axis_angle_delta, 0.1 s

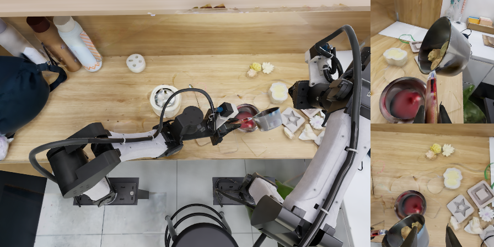R 257 -338 275, 58 4 -81, 7 -100 0, 29. L 208 -194 151, 21 -95 -22, -96 -24 13, 13. Camera -22 -38 796, 34 1 -94, 0 -100 -1

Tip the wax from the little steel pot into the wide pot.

right position: 0.0 0.0 0.0; rotation: -0.88 -0.38 -0.29 0.1; gripper: 3.0
left position: -0.7 1.0 -4.1; rotation: -0.15 0.96 -0.25 16.0; gripper: 0.0
